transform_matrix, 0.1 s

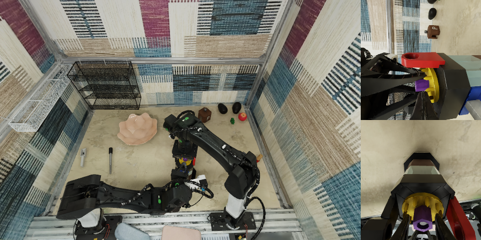R 227 -95 192, -2 0 -100, -24 -97 1, 34. L 195 -87 186, 95 -26 -17, -18 -1 -98, 0. Camera -132 -73 893, 64 -1 -77, -3 -100 -1
right matrix: 0.971 -0.236 -0.021 0.227 -0.236 -0.972 -0.003 -0.095 -0.020 0.008 -1.000 0.192; gripper: 0.034
left matrix: -0.253 -0.180 0.951 0.195 -0.966 -0.009 -0.258 -0.087 0.055 -0.984 -0.172 0.186; gripper: 0.000

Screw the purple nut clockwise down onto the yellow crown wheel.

right matrix: 0.972 -0.237 -0.004 0.228 -0.237 -0.972 0.005 -0.095 -0.005 -0.004 -1.000 0.194
left matrix: -0.253 -0.186 0.949 0.195 -0.967 0.021 -0.254 -0.086 0.028 -0.982 -0.185 0.181
